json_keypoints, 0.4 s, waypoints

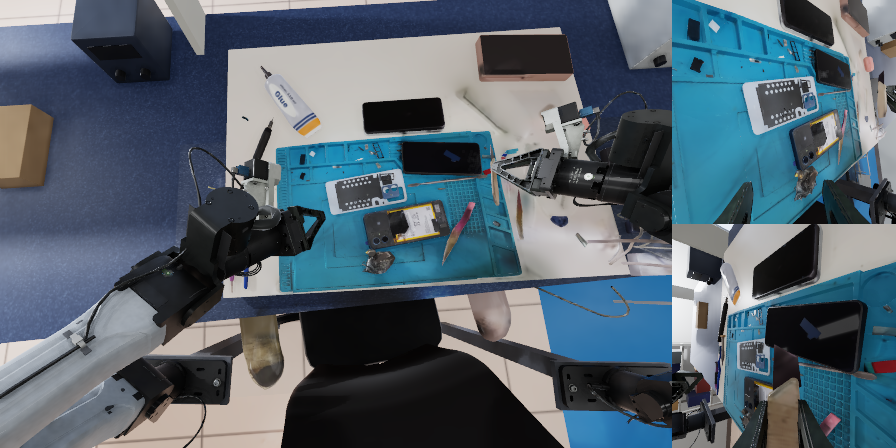R 378 -188 94, 38 74 -56, 10 -64 -77, 22. L 281 151 102, 47 -62 -63, -6 -74 67, 50. Camera 160 100 608, 22 1 -98, 1 -100 -1
{"right": {"points": [332.8, -276.0, 161.3, 376.0, -174.2, 110.0, 380.3, -201.0, 77.8]}, "left": {"points": [224.3, 224.7, 177.6, 278.5, 124.9, 125.4, 283.0, 176.8, 78.2]}}

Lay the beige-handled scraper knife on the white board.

{"right": {"points": [317.3, -236.0, 161.9, 356.6, -123.7, 143.3, 357.4, -129.0, 124.0]}, "left": {"points": [238.1, 207.0, 156.0, 282.8, 88.5, 147.3, 285.6, 124.1, 72.5]}}
